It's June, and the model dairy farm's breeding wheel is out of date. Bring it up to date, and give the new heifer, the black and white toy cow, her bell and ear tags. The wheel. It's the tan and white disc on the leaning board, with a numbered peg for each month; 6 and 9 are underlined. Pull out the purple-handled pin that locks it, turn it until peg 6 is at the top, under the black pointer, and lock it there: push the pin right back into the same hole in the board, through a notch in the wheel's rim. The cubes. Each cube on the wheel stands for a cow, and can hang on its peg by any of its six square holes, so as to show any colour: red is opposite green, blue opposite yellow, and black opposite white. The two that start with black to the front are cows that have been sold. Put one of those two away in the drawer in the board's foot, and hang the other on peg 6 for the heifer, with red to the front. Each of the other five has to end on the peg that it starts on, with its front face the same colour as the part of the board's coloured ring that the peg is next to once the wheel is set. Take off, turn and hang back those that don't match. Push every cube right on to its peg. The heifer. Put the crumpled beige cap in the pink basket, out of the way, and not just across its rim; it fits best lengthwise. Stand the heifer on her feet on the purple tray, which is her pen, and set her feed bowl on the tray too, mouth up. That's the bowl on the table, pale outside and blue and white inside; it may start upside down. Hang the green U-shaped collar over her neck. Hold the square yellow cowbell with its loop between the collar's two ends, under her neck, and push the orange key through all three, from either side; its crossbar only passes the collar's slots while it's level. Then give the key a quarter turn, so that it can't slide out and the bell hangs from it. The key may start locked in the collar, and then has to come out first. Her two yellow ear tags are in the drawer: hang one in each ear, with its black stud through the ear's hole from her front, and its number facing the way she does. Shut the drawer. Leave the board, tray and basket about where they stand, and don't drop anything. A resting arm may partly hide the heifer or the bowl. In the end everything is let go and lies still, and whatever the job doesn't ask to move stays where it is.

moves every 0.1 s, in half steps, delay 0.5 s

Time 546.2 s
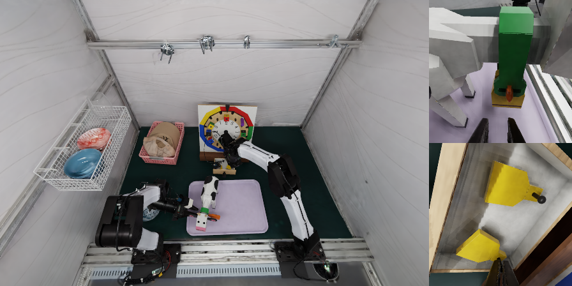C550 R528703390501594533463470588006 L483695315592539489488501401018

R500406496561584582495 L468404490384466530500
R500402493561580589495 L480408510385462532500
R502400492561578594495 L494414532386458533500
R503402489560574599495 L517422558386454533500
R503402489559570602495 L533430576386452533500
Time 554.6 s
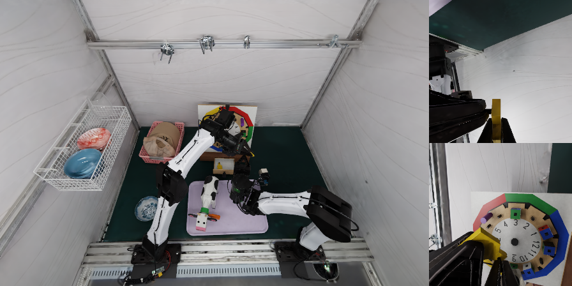C550 R534654364525498597504600501005 L542651362584549479536478591005

L500498500494494501495
L500498500494494501495
R504502500 L500498500494496501495
R505504490498504497500
R505506478497506495500
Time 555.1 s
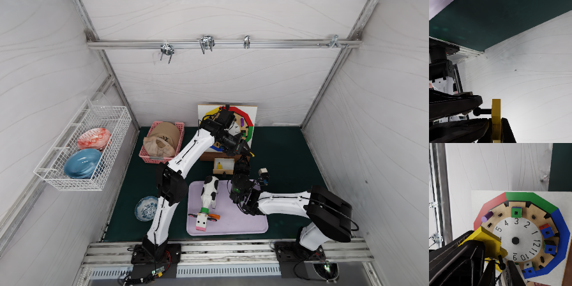C550 R534654364524498597503600501014 L542651362584549479538474589005

R499506449492504479500
R494506423489502467500
R485504401482494438500 L494498499
R483504393477488415500 L488496500
R479508398477482396500 L482484486507502503495
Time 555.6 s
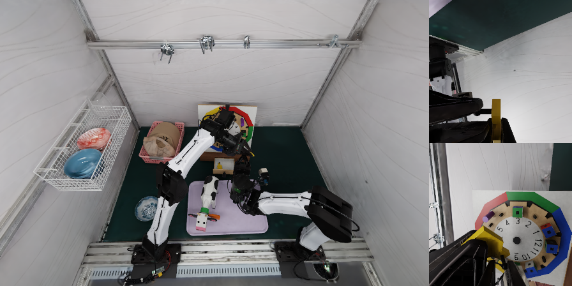C550 R534653363524498597503600502014 L543650362585549479536476590005

R475512403481478387500 L476472470511504503495
R473528415485476382500 L471448435520508502495
R471538424489476380500 L467432410527512502495
R474540429494476381500 L468422385532516501495
R474536432498474383500 L472418376534518502495
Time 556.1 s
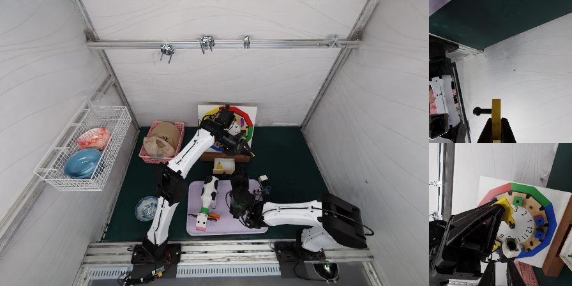C550 R528650345513499599529596497014 L542650362584549479536477590005

R471526431504472386500 L470428377536520501495
R469518432507472390500 L469438383539520502495
R466518431512470391500 L460468395552530500495
R465516432514468394500 L455488405567540501495
R464524431519466391500 L441520421582552498495
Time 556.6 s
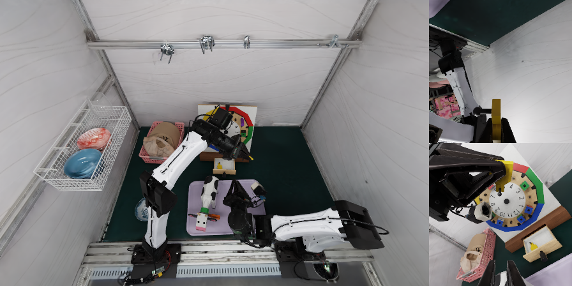C550 R520654328492503600581559505014 L536634343584551481542463583005

R461524430522466392500 L436540432593562498495
R458524429526464394500 L429554436596566499495
R458526429529464395500 L430554437598568498495
R460528428534464396500 L430552437597570496495
R457526428538462398500 L429552439594570496495
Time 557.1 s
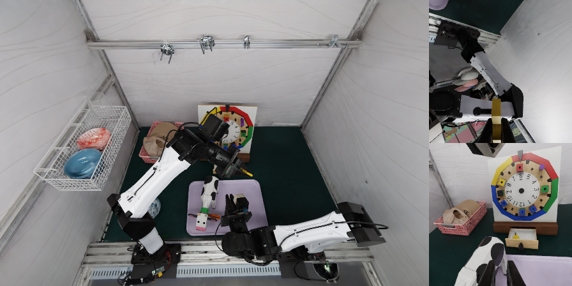C550 R514655316475507597597508525014 L529622321582554481553441561005

R457526428540460402500 L430552440594570496495
R454524427541460404500 L431554442594570496495
R449524430544458409500 L430554445592568497495
R447528434546456412500 L431552446592566497495
R452542450546458419500 L432550451589562496495
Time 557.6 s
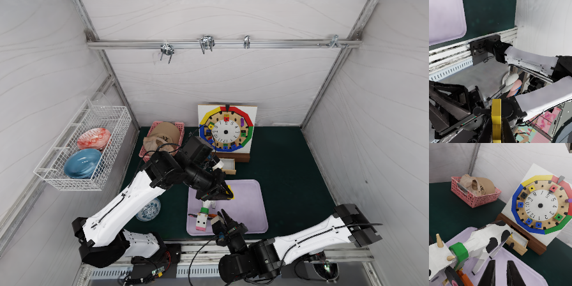C550 R506658300456514588571445544014 L512630303576562482562422493005

R451546460545458429500 L435550456588558497495
R464546473535470447500 L440548464582550498495
R479548485526480462500 L447544472575544500495
R491538494515492479500 L459548483565542506496
R499530498507498489500 L464552492560542512495
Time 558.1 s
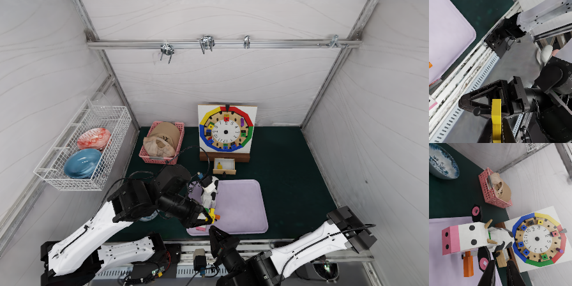C550 R499662289442522579518409538014 L496638287573567485541440432005

R502524499 L474562507555546520495
R503522501 L477570517552552526495
R503522501 L485572528540550527495
R503522501 L489570528529552524495
R503522501 L496568528517550515495
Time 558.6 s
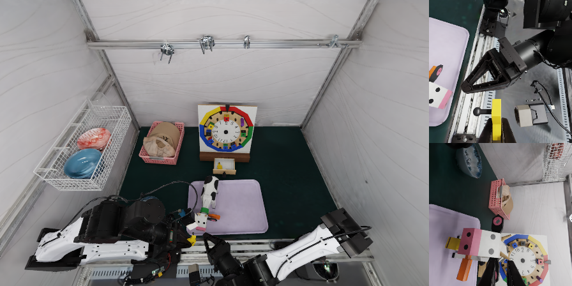C550 R494666286437524574493404526014 L483645275571569487508474404005

R503520501 L499564522510552505495
R503512501 L502558522507550493495
L503554524505548485495
L505552530507542474495
L504552533509536466495
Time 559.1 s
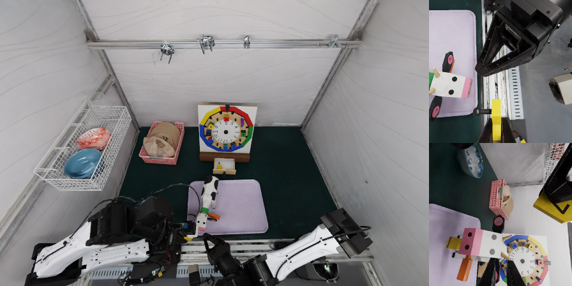C550 R495667286437525574492404525014 L479658282557582493494496400005

L502552534511526460495
L501550535513518457495
L500540526505508466495
L499530517499500475495
L504510507498502482495
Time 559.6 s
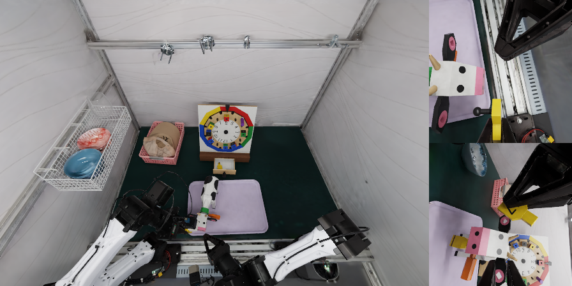C550 R495669286438526574490404525014 L478670290558581489483499401005

L506502499497504488496
L508496497498504489495
L508496495495504492495
L508496495495502492495
L508496495493502493495
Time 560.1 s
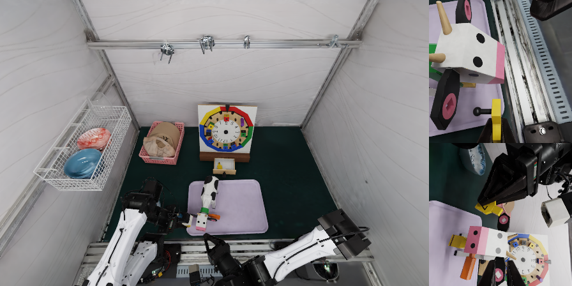C550 R495669286438525575491404525014 L475681297569572492485503401005

L506498494493502493495
L504498495494500494495
L501498494
L501498494
L500498496
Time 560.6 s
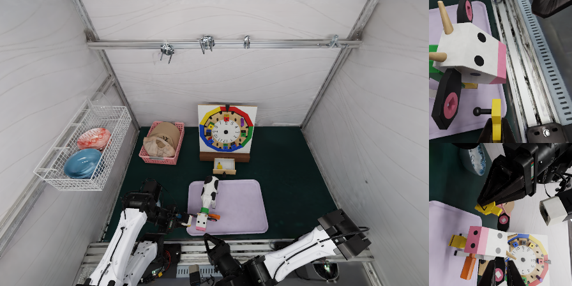C550 R495669286438525575491404525014 L475681298570570492484505401005

hold
hold
hold
hold
hold
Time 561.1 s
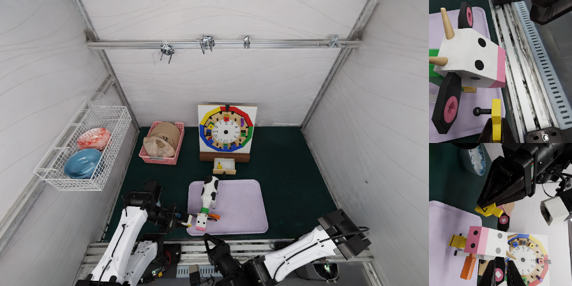C550 R495669286438525575491404525014 L476681297573568490483503401005

hold
L501500506500502500495
L505498511499504498495
L506496513
L506494517498504497495
L507492522500502496495
L506490520
L506490517505502497495
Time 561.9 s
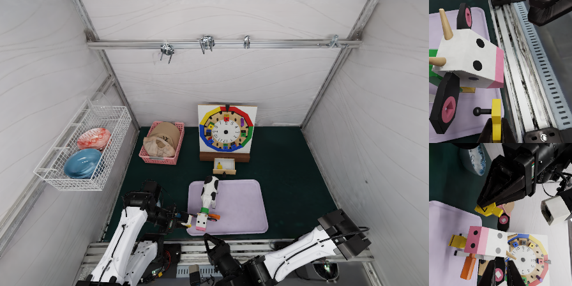C550 R495669286438525575491404525014 L476681297573568489483502401005

L504490514508504497495
L503490512508504497495
L503490512508502497495
L505490511509502499495
L504492510506502499495
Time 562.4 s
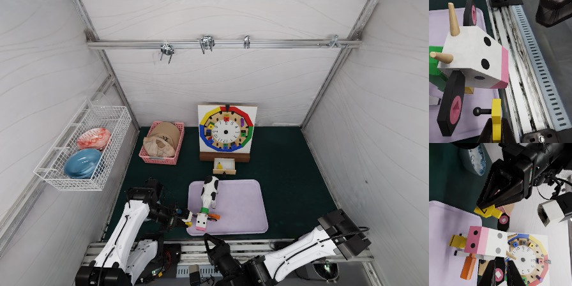C550 R495669286438525575491404525014 L476681298573566484483495402005

L503496508
hold
hold
hold
hold
